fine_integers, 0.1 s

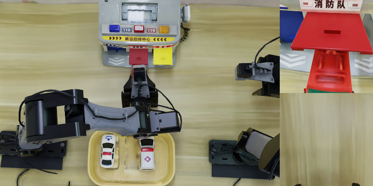R 178 -314 137, -1 37 -93, 100 1 0, 55. L 203 6 52, 89 9 -44, 10 -100 0, 41. Camera -87 -10 1053, 24 1 -97, 4 -100 0
17790,-31358,13745,-20044,-20179,-3802,5475,20297,576,5236,-26255,-1293,-16290,4098

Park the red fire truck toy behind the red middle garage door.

17784,-31355,13744,-20060,-20170,-3813,5508,21128,257,5159,-26301,-1303,-16304,0
